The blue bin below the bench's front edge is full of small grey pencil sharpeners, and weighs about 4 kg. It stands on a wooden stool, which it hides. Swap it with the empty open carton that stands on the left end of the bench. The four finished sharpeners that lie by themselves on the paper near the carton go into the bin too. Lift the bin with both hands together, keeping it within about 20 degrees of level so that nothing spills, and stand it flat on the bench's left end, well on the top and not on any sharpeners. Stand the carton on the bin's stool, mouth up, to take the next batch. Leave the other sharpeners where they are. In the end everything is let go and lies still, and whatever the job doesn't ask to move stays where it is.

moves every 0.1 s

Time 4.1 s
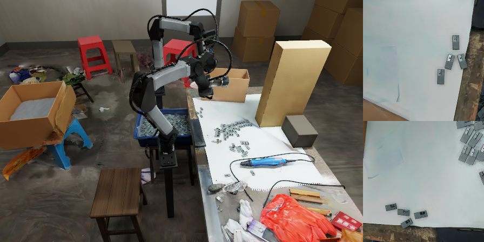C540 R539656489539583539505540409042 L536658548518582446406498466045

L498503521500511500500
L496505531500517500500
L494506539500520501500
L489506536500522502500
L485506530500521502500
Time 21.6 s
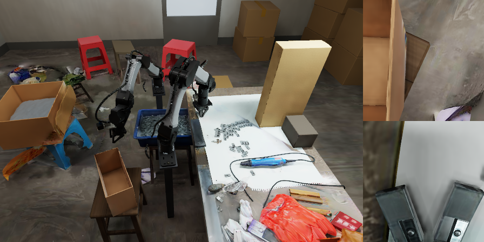C540 R528714515501600497594500534011 L405718470455586476449497586044

R494489501500501501489 L528473526497489497500
R492480501 L528476525497489498500
R486475501 L529478525498489498500
R481469501501503501490 L529480527498489497500
R480465502503504500490 L529481528499489497500
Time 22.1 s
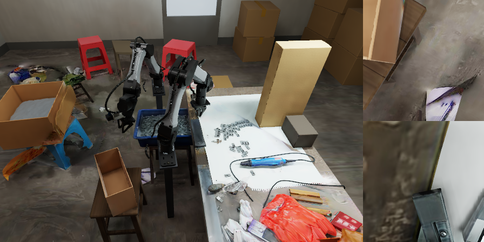C540 R523712514499600495594502535011 L416713483462589473439498579044

R478467501504506499490 L529481529499489497500
R474473499504507499490 L529481530499489497500
R471480496502507500490 L530483530500489497500
R470484496502507500490 L529484532500489497500
R472484498503508500490 L530485533501489496500
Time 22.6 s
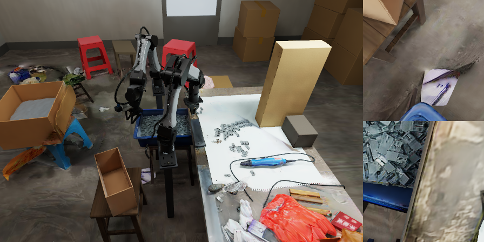C540 R513709514500600495595502532012 L426707496469590470430499572044

R473484499503508500490 L530488536502489496500
R474486501504508499490 L530488537503489496500
R474489501504508499490 L531490540504489496500
R475492501504508499490 L531491541505489496500
R477495503505509499490 L531492542505489497500
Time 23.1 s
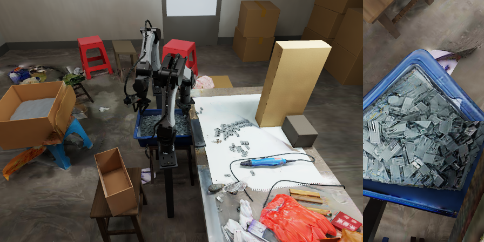C540 R501710511499600492596503527012 L437702508476592469422501563044

R479498505506509499490 L531493543506489497500
R480500505506508499490 L530494544506490497500
R483503507507507499490 L529494545507490496500
R485506509507507499490 L529495546507490496500
R487508510507507499490 L529496546507490497500
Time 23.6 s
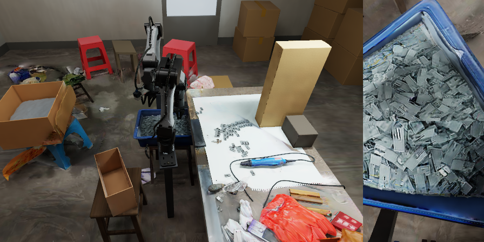C540 R493716510500600493597502523012 L448697522483594469415501552044

R489511510507506499490 L529496547508490497500
R490516510506506499490 L529497548508491497500
R492520508504505499490 L527497548509492497500
R493521509504505500490 L527498550509492497500
R495521510505504500490 L526498550509493498500
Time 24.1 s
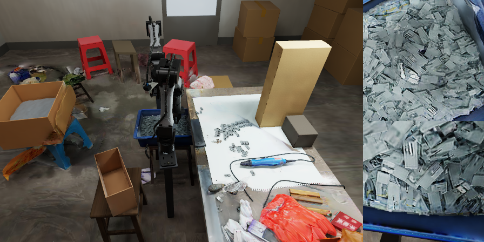C540 R489725509500600494598501519012 L460693535489595471408501539044

R496520511505504499490 L525499550509493498500
R496521511505504499490 L527500548510493498496
R496522511505504500490 L527501546511493499500
R497522511505504500490 L527501544511494499500
R497522511505503500490 L530500538510494499500
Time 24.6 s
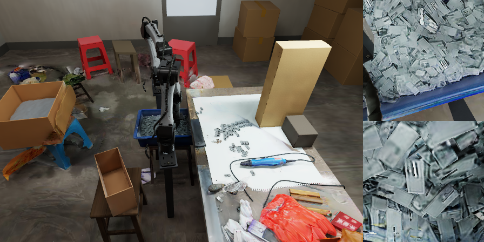C540 R488736509500600493598501517012 L474691549495598478403500524041

R496522512505503499490 L533497531508494499500
R496521512505503500490 L535495524507493499500
R497516512505503500490 L537497516507493499500
R499510512505503500490 L537499510508493500500
R499505512505503500490 L538500506507492500500
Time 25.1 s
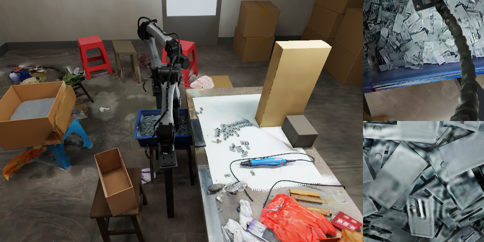C540 R486745509500600495599501516012 L490690555498599486400499508041

R499501511504502500490 L539501498506491500495
R499499509503502500490 L539503493505491499495
R499499508503502500490 L539503488505490499500
R499499508503502500490 L538504484505489498500
R499498508503502500490 L538504481504488499500
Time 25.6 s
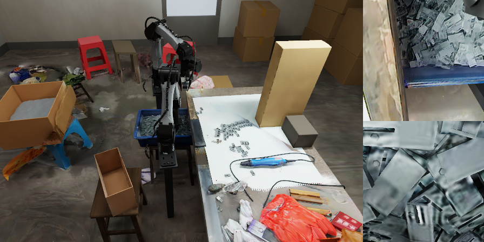C540 R486745510500600495599500516012 L506691550499600492400498497037

R499498508503501500490 L536505480504488499500
R499499508 L536506480504487499500
R499499507 L535506481504487500500
R499499507 L532506482504487500500
R500499507 L521504489504490500500
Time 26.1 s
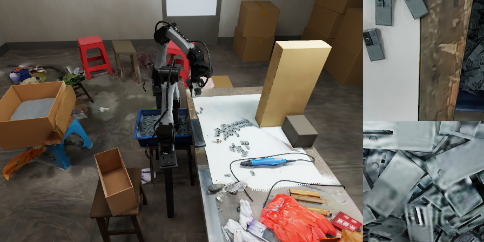C540 R486745510501600495599500515012 L521694539501600495401500484037

R500499507 L515504494504491501500
R500499506 L512504495504492502500
R500499506 L513504494504493502500
R500499506 L510505497505493502500
R500499505 L506504500505494503500
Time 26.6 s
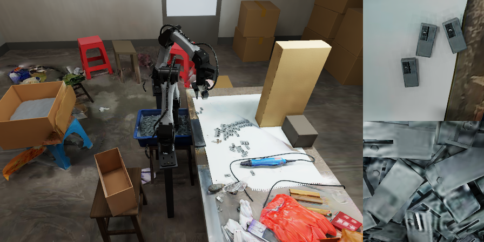C540 R486745512500600498599500515012 L528694534502600496403501476037

R500499503 L503504502504495503500
R501499496 L502504502504496503500
R501499493496500499490 L502504502504496503500
R501499493496500499490 L503504502504496502500
R501499494497500499490 L503504502504496502500
